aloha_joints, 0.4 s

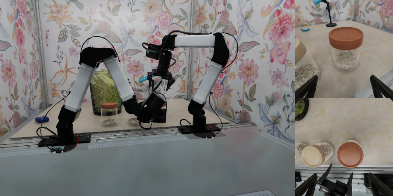R joints 51 67 69 -76 8 57, 161 -142 196, 28 13 -95, -9 -98 -16, 95. L joints -99 114 48 29 -69 -35, 94 -102 68, 87 -43 -23, -44 -90 -2, 94. Camera -796 123 331, 96 -20 -19, -21 -98 0
[-1.730, 1.985, 0.831, 0.506, -1.203, -0.605, 0.99, 0.892, 1.171, 1.211, -1.322, 0.140, 0.990, 1.00]

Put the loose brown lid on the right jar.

[-1.730, 1.985, 0.831, 0.506, -1.203, -0.605, 1.00, 0.993, 1.097, 1.254, -1.365, 0.247, 0.719, 1.00]
